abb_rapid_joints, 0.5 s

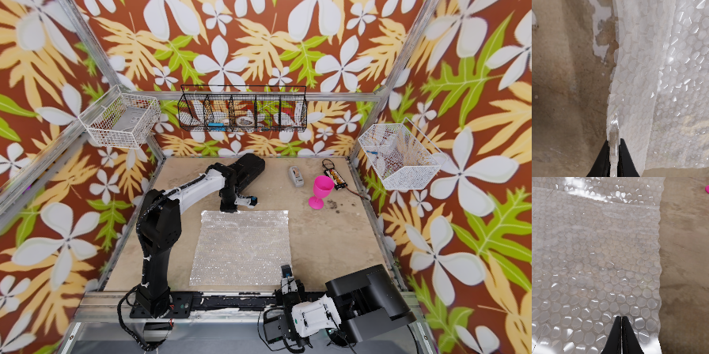R joints 104 92 22 -29 57 97, 97 -129 16, 83 13 -55, 20 -98 5, 0. L joints -31 123 102 -72 0 57, 345 96 71, -4 3 -100, -100 -3 4, 8. Camera -47 -56 796, 63 0 -78, 0 -100 0
T_ROB_R: MoveAbsJ [104.3,92.3,22.1,-28.6,57.2,96.8], vmax, fine, tool0;
T_ROB_R: g_MoveTo 0.0;
T_ROB_L: MoveAbsJ [-31.2,123.2,102.2,-71.5,-0.3,56.9], vmax, fine, tool0;
T_ROB_L: g_MoveTo 8.4;

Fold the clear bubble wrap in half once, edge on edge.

T_ROB_R: MoveAbsJ [104.6,92.8,21.5,-25.6,55.4,97.8], vmax, fine, tool0;
T_ROB_R: g_MoveTo 0.5;
T_ROB_L: MoveAbsJ [-36.0,110.6,101.7,-81.9,0.3,51.2], vmax, fine, tool0;
T_ROB_L: g_MoveTo 0.0;
